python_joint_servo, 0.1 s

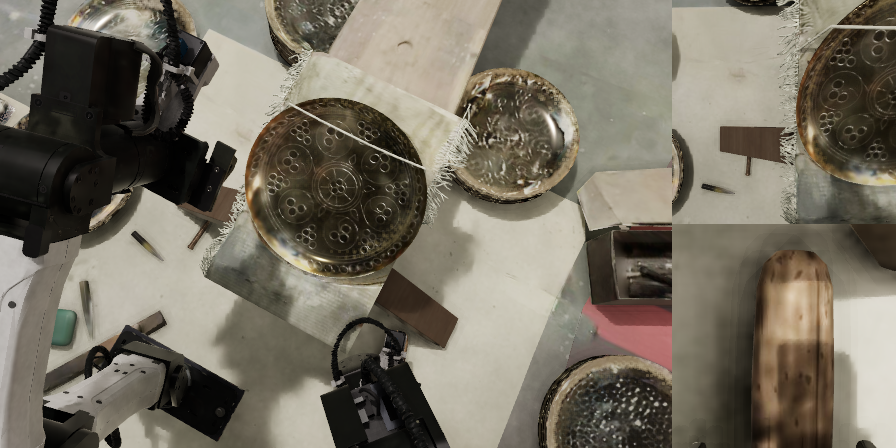R joints 49 117 9 32 17 32, 153 -99 37, 37 -2 -93, 24 -96 11, 64. L joints 13 76 97 -83 7 12, 273 243 468, 48 0 -88, 0 -100 0, 94. Camera 155 2 1039, 20 10 -98, 47 -88 0
right.servo_j([0.850, 2.038, 0.153, 0.558, 0.293, 0.550])
right.gripper.move(0.064)
left.servo_j([0.228, 1.329, 1.701, -1.456, 0.114, 0.201])
left.gripper.move(0.094)

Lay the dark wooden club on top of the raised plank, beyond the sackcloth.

right.servo_j([0.839, 2.111, 0.156, 0.642, 0.293, 0.546])
right.gripper.move(0.063)
